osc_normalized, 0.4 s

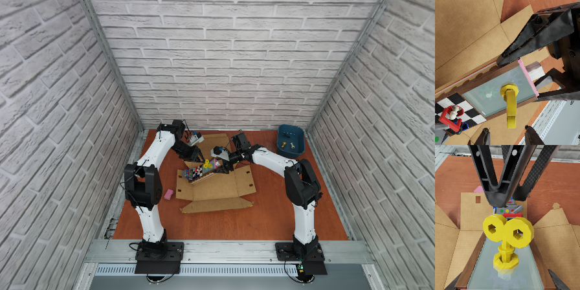R 358 72 146, -7 86 -51, 100 9 0, 68. L 356 139 191, -4 -64 -77, -41 -69 59, 29. Camera -124 64 901, 63 -1 -78, 0 -100 1

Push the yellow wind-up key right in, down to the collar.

[-0.001, 0.002, -0.007, -0.025, 0.001, 0.002, -0.22, -0.007, 0.006, 0.005, -0.030, -0.041, 0.027, 0.39]
